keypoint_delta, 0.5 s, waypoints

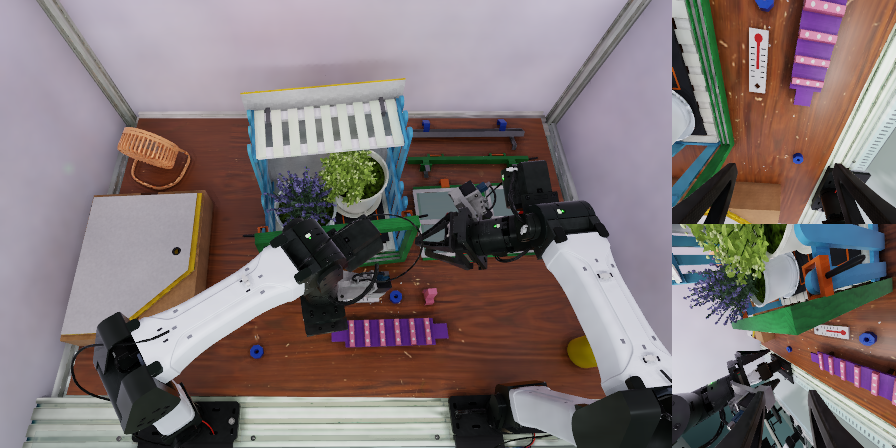R 154 653 263, -81 58 9, 56 81 -19, 37. L -27 712 177, 2 100 -2, 16 -2 -99, 83. Camera 875, -1 91 42, 100 1 0

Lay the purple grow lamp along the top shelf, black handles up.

R505504504499496493489488484 L519509496495499494496501503
